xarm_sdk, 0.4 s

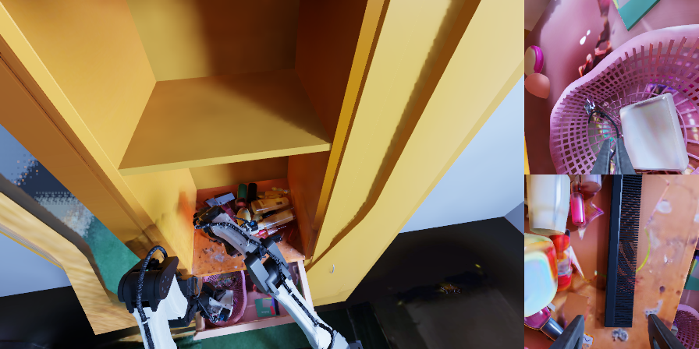R 388 26 53, 13 -38 -91, -95 -30 -1, 53. L 255 116 -68, 41 -63 -65, -61 33 -71, 5. Camera -51 -45 892, 70 -4 -71, -10 -99 -3
right.set_servo_cartesian([387.7, 26.0, 52.8, -179.2, -23.8, -72.6])
right.set_gripper_position(480)
left.set_servo_cartesian([255.1, 116.0, -68.2, -132.4, -14.5, -133.9])
left.set_gripper_position(45)

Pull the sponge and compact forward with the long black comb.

right.set_servo_cartesian([378.6, 38.4, 44.5, -181.1, -22.1, -71.9])
right.set_gripper_position(473)
left.set_servo_cartesian([254.8, 116.1, -68.4, -132.5, -14.5, -133.9])
left.set_gripper_position(42)
